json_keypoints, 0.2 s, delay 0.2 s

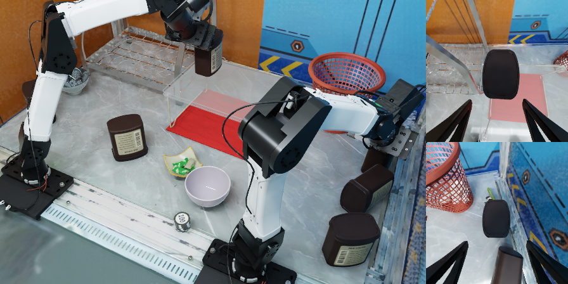R 385 -487 152, 69 -15 -71, -21 -98 0, 94. L 437 49 256, 67 4 -74, 1 -100 -4, 82. Camera -437 -434 807, 66 32 -68, 44 -90 0
{"right": {"points": [301.9, -469.8, 236.3, 396.9, -431.5, 151.5, 373.2, -543.2, 151.5]}, "left": {"points": [356.5, 44.2, 345.2, 437.5, -2.3, 254.1, 436.2, 100.0, 258.3]}}

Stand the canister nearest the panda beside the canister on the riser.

{"right": {"points": [301.9, -469.8, 236.3, 396.9, -431.3, 151.5, 373.1, -543.4, 151.5]}, "left": {"points": [305.4, 73.6, 358.6, 396.7, 29.0, 276.6, 387.2, 131.2, 274.8]}}
